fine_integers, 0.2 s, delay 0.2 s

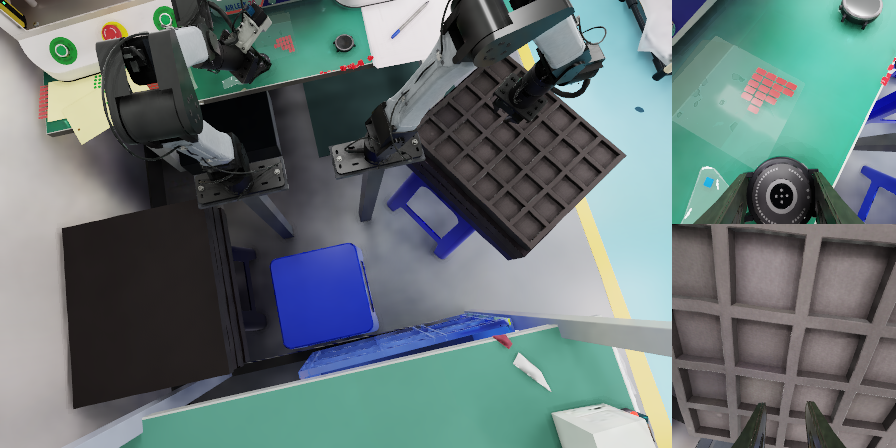R 41 -484 -30, 8 4 -100, -80 -59 -9, 29. L 270 59 42, 35 -54 -77, -84 -54 0, 45. Camera -314 -27 799, 21 -1 -98, -21 -98 -4
4066,-48389,-3012,-27374,13893,-835,2861,26988,5922,4161,23498,-12929,8563,4539

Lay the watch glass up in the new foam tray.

8122,-43765,-351,-26812,12892,-2090,2956,26776,5973,6200,23479,-12439,8174,3446
